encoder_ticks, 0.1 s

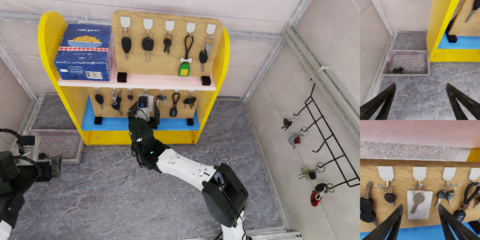R joints 46 118 86 28 52 1, 483 8 274, 99 -10 -4, -10 -99 3, 67. L joints 12 55 40 -24 9 8, 307 341 199, 80 -1 -60, -1 -100 0, 92. Camera 1 2 861, 57 -16 -81, -9 -99 14
2575,3394,3029,2362,2637,2059,67,2180,2671,2508,1778,2149,2141,92

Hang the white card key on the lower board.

2575,3392,3029,2362,2636,2054,68,2180,2671,2508,1778,2149,2141,93
